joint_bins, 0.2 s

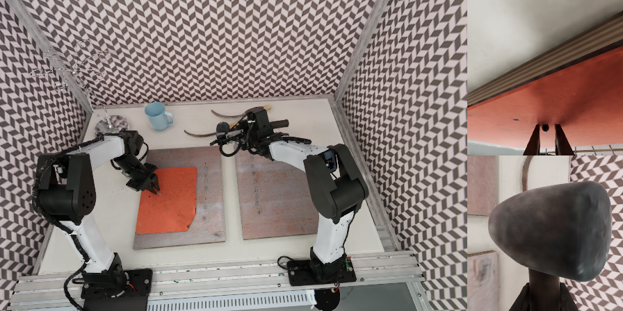R joints 23 108 69 4 -4 -80, 478 -85 127, 71 39 -59, 61 8 79, 24. L joints -5 112 73 -62 19 -61, 296 227 34, -21 -32 -92, 85 -53 -2, 14. Camera -97 -43 847, 54 -2 -84, -5 -100 -1

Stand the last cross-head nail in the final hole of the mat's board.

128 128 128 128 128 128 0 128 128 127 129 128 128 0
